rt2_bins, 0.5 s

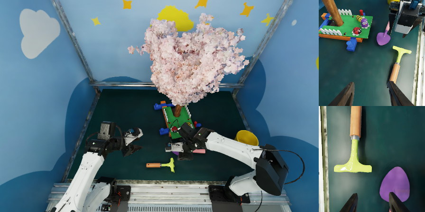R 177 -52 85, 0 35 -94, 100 1 0, 46. L 196 162 181, 32 -75 -58, -92 -39 0, 47. Camera -126 62 870, 64 0 -77, 1 -100 1

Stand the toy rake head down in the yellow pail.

0 112 170 121 98 128 129 122 145 144 136 131 129 161 122
